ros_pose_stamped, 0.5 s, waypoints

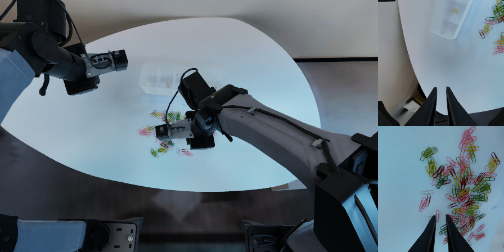R 273 8 37, 0 28 -96, 98 17 6, 20. L 395 264 166, 41 1 -91, -87 -29 -40, 19. Camera 94 3 612, 35 2 -94, 3 -100 -1
right_pose: {position: {x: 0.2728, y: 0.0079, z: 0.0368}, orientation: {x: -0.635, y: -0.759, z: -0.112, w: 0.090}}
right_gripper: {position: 0.0199}
left_pose: {position: {x: 0.3946, y: 0.2639, z: 0.1661}, orientation: {x: -0.786, y: 0.582, z: -0.165, w: 0.130}}
left_gripper: {position: 0.0191}

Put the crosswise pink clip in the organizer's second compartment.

right_pose: {position: {x: 0.2621, y: 0.0033, z: 0.0028}, orientation: {x: -0.644, y: -0.756, z: -0.060, w: 0.102}}
right_gripper: {position: 0.0202}
left_pose: {position: {x: 0.3981, y: 0.2634, z: 0.1671}, orientation: {x: -0.785, y: 0.582, z: -0.169, w: 0.131}}
left_gripper: {position: 0.0196}
